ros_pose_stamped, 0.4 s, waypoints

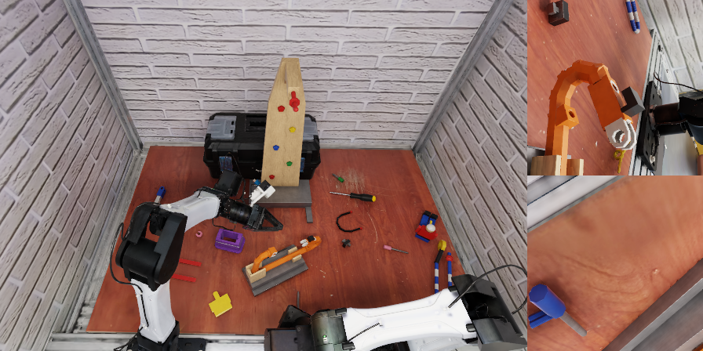R 67 -15 94, 47 17 -86, 34 87 36, 31. L 303 21 133, -21 -93 -30, -40 -20 89, 36. Camera -116 65 887, 63 -1 -78, 1 -100 1
right_pose: {position: {x: 0.0665, y: -0.0154, z: 0.0941}, orientation: {x: 0.215, y: 0.941, z: 0.142, w: 0.220}}
right_gripper: {position: 0.0311}
left_pose: {position: {x: 0.3026, y: 0.0211, z: 0.1333}, orientation: {x: 0.774, y: -0.230, z: 0.039, w: 0.589}}
left_gripper: {position: 0.0361}

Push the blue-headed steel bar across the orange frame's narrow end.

right_pose: {position: {x: 0.0505, y: -0.0334, z: 0.0854}, orientation: {x: 0.080, y: 0.974, z: 0.016, w: 0.212}}
right_gripper: {position: 0.0309}
left_pose: {position: {x: 0.3025, y: 0.0209, z: 0.1332}, orientation: {x: 0.774, y: -0.230, z: 0.039, w: 0.589}}
left_gripper: {position: 0.0360}
